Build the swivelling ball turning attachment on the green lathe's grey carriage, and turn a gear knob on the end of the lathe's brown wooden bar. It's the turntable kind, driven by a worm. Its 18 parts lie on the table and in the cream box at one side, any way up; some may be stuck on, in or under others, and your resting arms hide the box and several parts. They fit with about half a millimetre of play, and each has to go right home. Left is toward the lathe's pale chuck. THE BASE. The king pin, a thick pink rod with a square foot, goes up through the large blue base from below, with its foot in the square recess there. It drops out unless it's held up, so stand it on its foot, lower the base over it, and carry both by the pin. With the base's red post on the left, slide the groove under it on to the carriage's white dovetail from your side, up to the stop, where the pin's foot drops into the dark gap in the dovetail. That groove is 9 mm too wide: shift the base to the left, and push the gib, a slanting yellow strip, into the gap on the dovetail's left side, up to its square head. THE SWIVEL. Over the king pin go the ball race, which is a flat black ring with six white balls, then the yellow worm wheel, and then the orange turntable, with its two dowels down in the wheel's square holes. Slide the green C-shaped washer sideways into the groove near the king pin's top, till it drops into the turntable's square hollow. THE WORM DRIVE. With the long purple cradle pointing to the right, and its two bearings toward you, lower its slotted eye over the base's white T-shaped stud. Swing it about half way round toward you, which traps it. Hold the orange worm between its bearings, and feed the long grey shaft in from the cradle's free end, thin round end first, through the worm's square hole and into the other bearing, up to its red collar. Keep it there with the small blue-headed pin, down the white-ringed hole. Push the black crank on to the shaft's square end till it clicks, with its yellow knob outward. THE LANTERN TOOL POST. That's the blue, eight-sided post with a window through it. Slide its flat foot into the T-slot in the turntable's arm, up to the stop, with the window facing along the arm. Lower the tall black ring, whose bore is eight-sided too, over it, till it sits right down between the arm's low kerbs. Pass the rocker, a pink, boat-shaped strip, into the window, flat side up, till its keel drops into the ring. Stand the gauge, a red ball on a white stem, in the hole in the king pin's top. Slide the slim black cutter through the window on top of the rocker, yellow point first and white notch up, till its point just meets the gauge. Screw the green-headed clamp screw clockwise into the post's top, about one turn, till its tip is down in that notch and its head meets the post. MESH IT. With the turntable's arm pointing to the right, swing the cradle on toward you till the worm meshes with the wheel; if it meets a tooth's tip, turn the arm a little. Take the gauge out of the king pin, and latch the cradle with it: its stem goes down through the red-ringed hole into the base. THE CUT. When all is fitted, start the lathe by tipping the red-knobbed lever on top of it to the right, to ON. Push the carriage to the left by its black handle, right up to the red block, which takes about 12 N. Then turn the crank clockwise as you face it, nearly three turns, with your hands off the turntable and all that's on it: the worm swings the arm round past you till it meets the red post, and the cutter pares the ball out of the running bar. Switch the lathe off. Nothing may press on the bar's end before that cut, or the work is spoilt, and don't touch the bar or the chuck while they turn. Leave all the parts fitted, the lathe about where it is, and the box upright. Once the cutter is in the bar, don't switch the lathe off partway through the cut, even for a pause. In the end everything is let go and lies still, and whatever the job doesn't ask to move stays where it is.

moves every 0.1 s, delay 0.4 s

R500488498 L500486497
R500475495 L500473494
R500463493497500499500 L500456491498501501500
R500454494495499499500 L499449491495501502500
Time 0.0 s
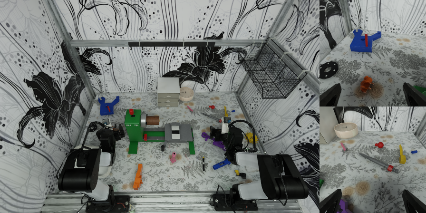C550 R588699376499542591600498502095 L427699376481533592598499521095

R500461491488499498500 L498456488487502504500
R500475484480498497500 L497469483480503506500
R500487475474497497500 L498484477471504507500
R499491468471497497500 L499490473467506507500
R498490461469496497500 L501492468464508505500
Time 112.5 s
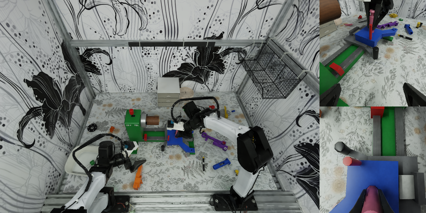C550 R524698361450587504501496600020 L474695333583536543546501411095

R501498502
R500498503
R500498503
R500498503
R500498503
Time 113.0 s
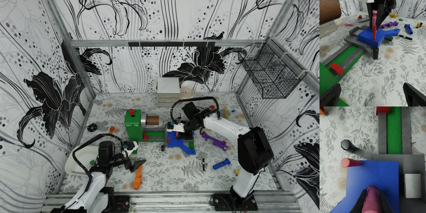C550 R524698359452588502501498600020 L474695333583536543546501411095

R500498503
R500498503
R499499502
R499499502
R499499502
R499499502
R499499502
R499499502
R499499502
R499499502
R499499504
R499499507
R498499509
R498498511
R498499513
R498501514
R498502515
R497503516
R497503516
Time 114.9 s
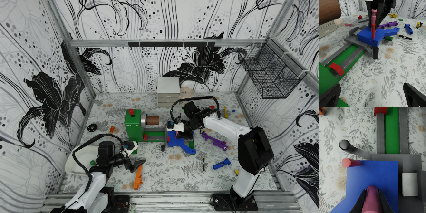C550 R524697360453588504501497600020 L474695333583536543546501411095

R496503515
R496503515
R496503514
R496503514
R496503515
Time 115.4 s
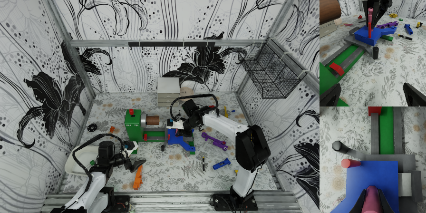C550 R524697364453588504502497600020 L474695333583536543546501411095

R495503513
R495503513
R495502512499498502490
R495502512499498502490
R495502512499498502490
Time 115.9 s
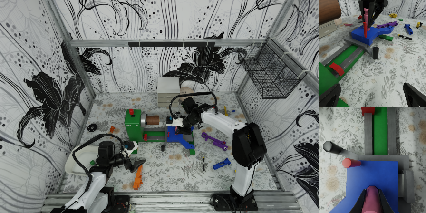C550 R524697367454589504502496600020 L474695333583536543546501411095

R494502513499498502490
R494502512499498502490
R494502513499498503490
R494501513499498503490
R493501513500498503490
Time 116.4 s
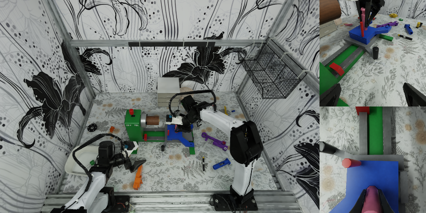C550 R524697370455589504503497600020 L474695333583536543546501411095

R493501510500498503490
R493501510500498504490
R494501510501498504490
R493501510501498504490
R493501509501498504490
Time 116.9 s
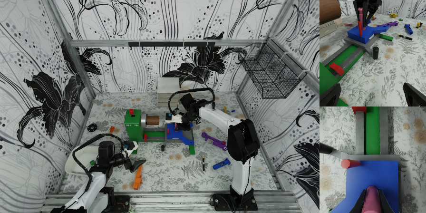C550 R524697372455589503503498600020 L474695333583536543546501411095

R494501509501498504490
R494501509501498504490
R494500508502499504490
R495499508503500503490
R495499508503500502490
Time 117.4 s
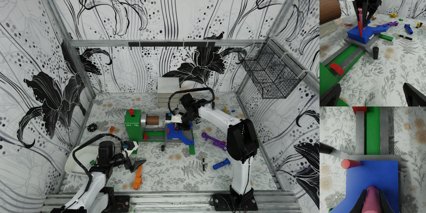C550 R524697373456590502502499600020 L474695333583536543546501411095

R496499507503500502490
R494499505503500502490
R493500503503500502490
R493502504503500502490
R492505505503500502490
R491505504503500502490
R489505505503500502490
R488505505503500502490
R487505506503500502490
R487504506503500502490
R487504506503500502490
R487504506503500502490
R487504506503500502490
R487504506503500502490
R487504506503500502490
R487504506503500502490
R487504506503500502490
R494502503502500501490
R501500501500500500490
R500501501500500500514
R499501500500500500511
R499501499500500500509
R503507494497500497500
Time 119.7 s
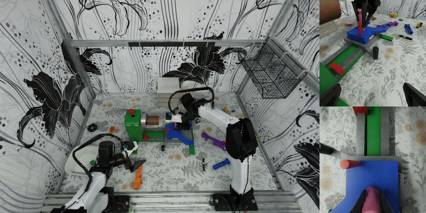C550 R523698373454589499501501600020 L474695333583536543546501411095

R504508494497501496500
R505508494497501496500
R510498493497501496500
R515489493497501496500
R520480493497500496500
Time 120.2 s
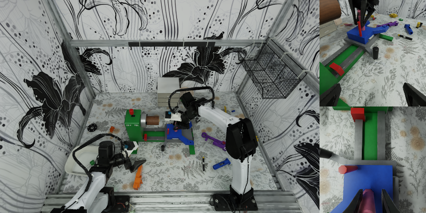C550 R521696375451587501500498600032 L474695333583536543546501411095

R525473493497500496500
R529469492497501496500
R530467492498501496500
R526473492499501497500
R520480492499501497500
R516486492499501497500
R514489492499502497500
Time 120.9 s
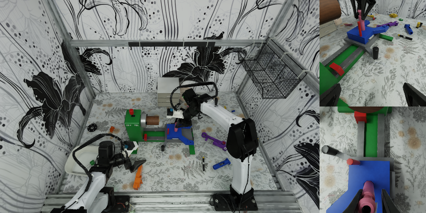C550 R524690375451587499499500600032 L474695333583536543546501411095

R512491491499501497500
R512491491499501497500
R511493491499501497500
R507498490497500497500
R503504490496500497500
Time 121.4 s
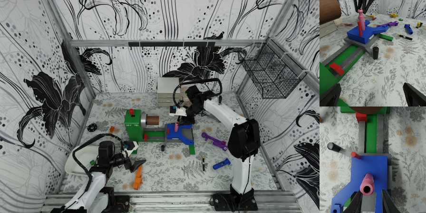C550 R527686375451587499499500600032 L474695333583536543546501411095

R501507492496500498500
R500506495497500498500
R499505496
R499505497
R499504499
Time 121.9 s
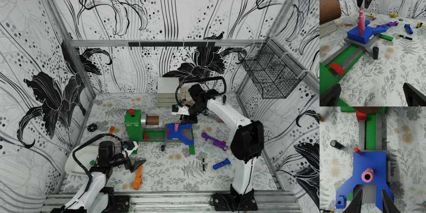C550 R530682374453588502501499600032 L474695333583536543546501411095

R499504499
R499504499
R499504499
R499503500
R498502500
R498502500
R499502500
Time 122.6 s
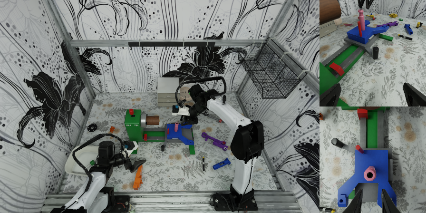C550 R531683373454589500501500600032 L474695333583536543546501411095

R499502501
R500502501
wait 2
R515503511501509500500
R530506521502518499500
R553507531503531498500
R571501542507541497500
R580495546511547498500
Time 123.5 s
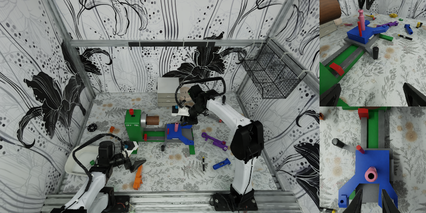C550 R531683373454589500501501600032 L474695333583536543546501411095

R580493547513549499500
R579498546514550500500
R579503547514551500500
R581507546515551501500
R582507547516551502500
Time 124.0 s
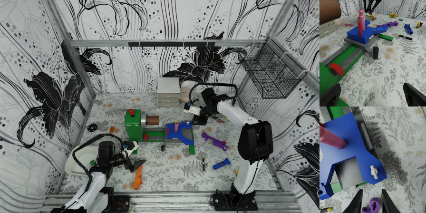C550 R553692382462591516542502591031 L474695333583536543546501411095

R583508545518551503500
R582511544519551503500
R576515537519547503500
R571518531517543503500
R561512524516536503500
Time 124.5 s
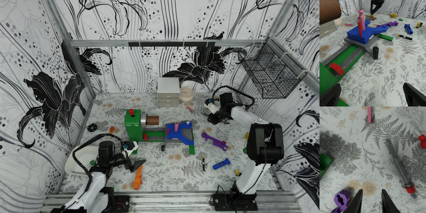C550 R583702393483590541587495548031 L474695333583536543546501411095

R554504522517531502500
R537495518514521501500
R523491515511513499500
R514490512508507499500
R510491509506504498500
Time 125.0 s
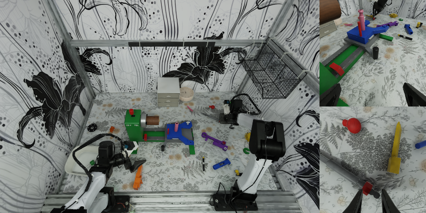C550 R607712400506583555600495497031 L474695333583536543546501411095

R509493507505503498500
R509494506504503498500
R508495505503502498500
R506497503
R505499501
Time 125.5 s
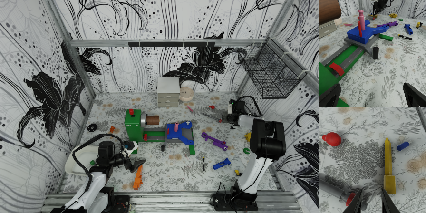C550 R612712402512579560599497484031 L474695333583536543546501411095

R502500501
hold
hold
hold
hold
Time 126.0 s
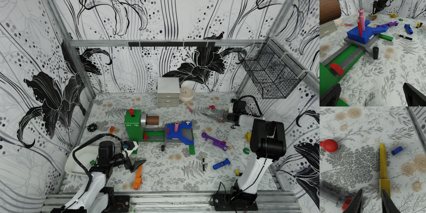C550 R614711404514577562598496482031 L474695333583536543546501411095

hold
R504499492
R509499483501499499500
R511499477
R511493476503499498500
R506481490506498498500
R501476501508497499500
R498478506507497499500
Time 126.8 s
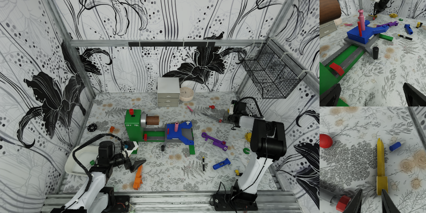C550 R616715400516579560598495480031 L474695333583536543546501411095

R497483504506497500500
R497484503505497500500
R497485502504498500500
R498486502504498500500
R499491501
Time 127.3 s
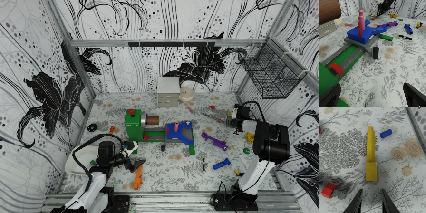C550 R619715396517578560598494480031 L474695333583536543546501411095

R499497500
R500502499
R500502499
R500502499
R500502499
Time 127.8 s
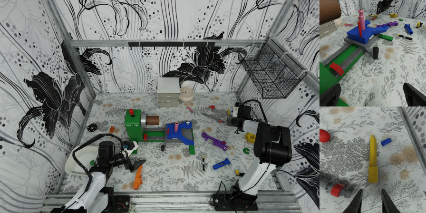C550 R618711396516575564598495482031 L474695333583536543546501411095

R500502499
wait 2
R502506506
R503510510498501500500
R504513514
R504515516
R503512512
R503510511
R503508511
R504509513
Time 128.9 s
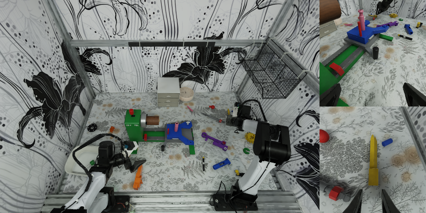C550 R618713398515576563598495482031 L474695333583536543546501411095

R504510513
R504511513
R503508511
R503506509
R502504507
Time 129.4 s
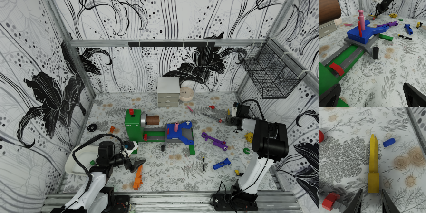C550 R619716400515576563598496482031 L474695333583536543546501411095

R502503507
R502504506
R502504506
R502504505
R501503503
hold
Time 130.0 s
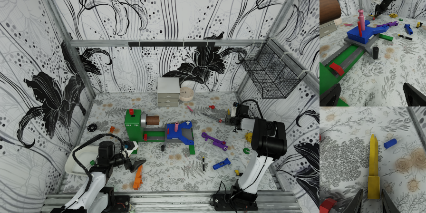C550 R619717402515576563598496482031 L474695333583536543546501411095

hold
hold
hold
hold
R500500500500500501476
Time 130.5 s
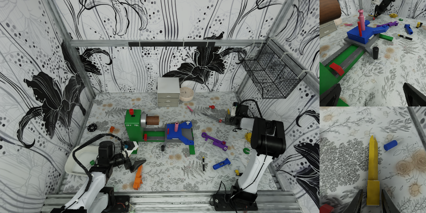C550 R620718403515576563598495482031 L474695333583536543546501411095

R499500500500500501476
R499500500500500501489
R499500500500500501490
R499500500500500501490
R499500500500500500490
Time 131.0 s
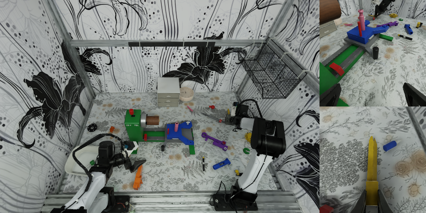C550 R620718403516576563598495482018 L474695333583536543546501411095

R499495500
R500491499
R500476499
R500462499
R500463499
R500467498
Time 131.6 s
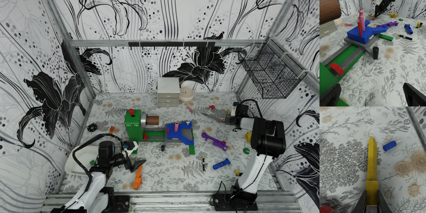C550 R620718403516576563598495481018 L474695333583536543546501411095

R500478497
R499488495
R499489496
R499487497
R500487498
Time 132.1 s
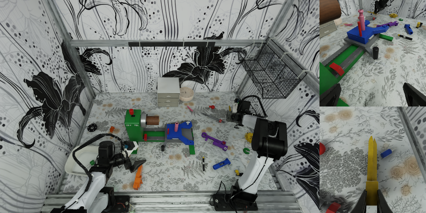C550 R620711404516576563598495481018 L474695333583536543546501411095

R500489499
R500495500
hold
R500504499
R500504499
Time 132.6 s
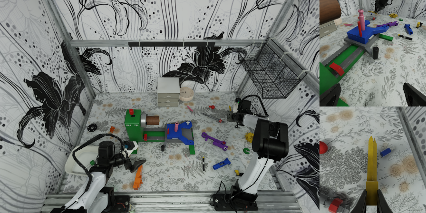C550 R620709403516577562598495481018 L474695333583536543546501411095

R500504499
R500503499
R500503499
R500503499
R499503499
R499503499
R500503499
R500503499
R500503499
R499503499
R500503499
R500503499
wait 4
R492491489499499501490
R483481478498499502490
R472468461498499503490
R462452452499499503490
R451452448499500504490
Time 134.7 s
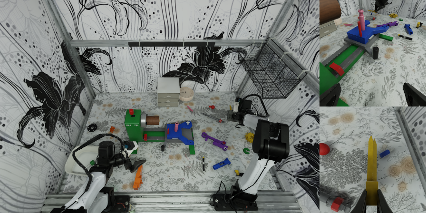C550 R620708403516576563598495481018 L474695333583536543546501411095

R445463446496500505490
R439482445492501506490
R436495445489502507490
R435500446488504506490
R436500448488505504490
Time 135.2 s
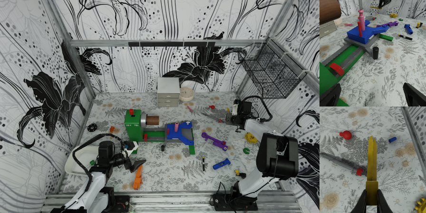C550 R607696388511578562599498484018 L474695333583536543546501411095

R439499448490506502490
R442498447491507500490
R447496446494508498490
R450494445496508497490
R455488444501508496490
